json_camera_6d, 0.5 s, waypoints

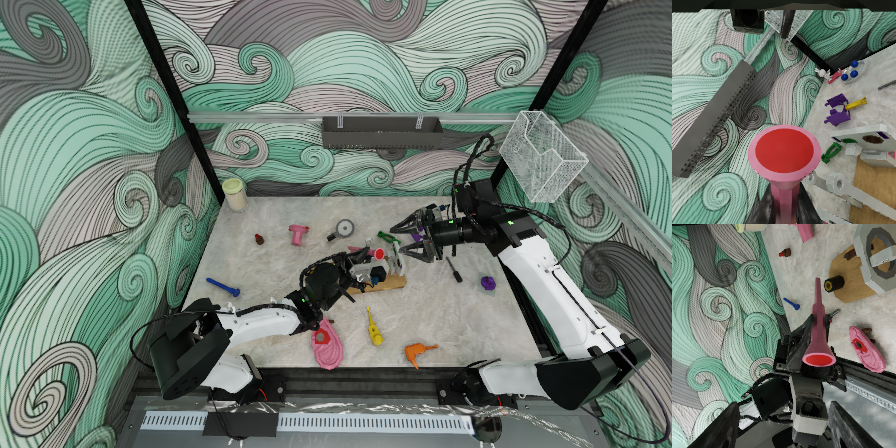R 151 39 654, -85 18 49, 43 78 46, 63. L 85 77 743, 65 -56 52, 46 83 32, 15. Camera 861, 0 -65 -76
{"right": {"position": [0.151, 0.039, 0.654], "rotation": [0.301, -0.602, 0.740, 0.428, 0.779, 0.459], "gripper": 0.063}, "left": {"position": [0.085, 0.077, 0.743], "rotation": [0.612, -0.030, -0.791, 0.455, 0.830, 0.321], "gripper": 0.015}}

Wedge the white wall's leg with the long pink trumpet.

{"right": {"position": [0.151, 0.038, 0.654], "rotation": [0.299, -0.608, 0.736, 0.428, 0.775, 0.466], "gripper": 0.064}, "left": {"position": [0.085, 0.047, 0.722], "rotation": [0.508, 0.191, -0.840, 0.426, 0.791, 0.439], "gripper": 0.000}}
